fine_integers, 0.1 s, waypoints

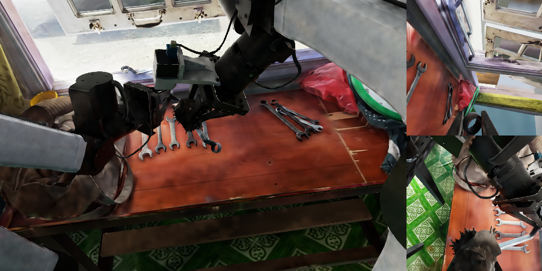R 274 44 224, -9 63 -77, 92 35 18, 23. L 399 133 154, 89 -40 -23, 23 -5 97, 20. Camera -63 -49 558, 65 15 -75, 16 -99 -6
27361,4425,22397,-14125,-21779,-7070,2325,39914,13325,15357,15534,10532,7736,2017

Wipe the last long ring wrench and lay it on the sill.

27559,4553,22217,-14244,-21804,-7056,0,39595,13202,16560,15409,10146,7839,0
